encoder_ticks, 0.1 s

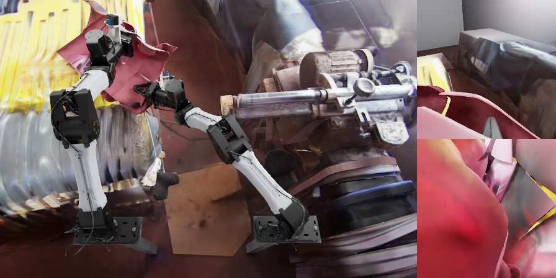R joints 40 169 133 35 -28 87, 518 241 76, 38 92 -1, 2 -2 -100, 20. L joints 3 135 104 24 25 2, 677 252 207, 92 -38 -12, -38 -92 1, 0. Camera -123 -27 887, 46 -1 -89, -1 -100 1
2499,3972,3567,2443,1730,3040,20,2083,3588,3236,2317,2337,2074,0

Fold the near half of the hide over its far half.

2500,3971,3565,2440,1733,3032,0,2071,3615,3250,2323,2321,2074,0
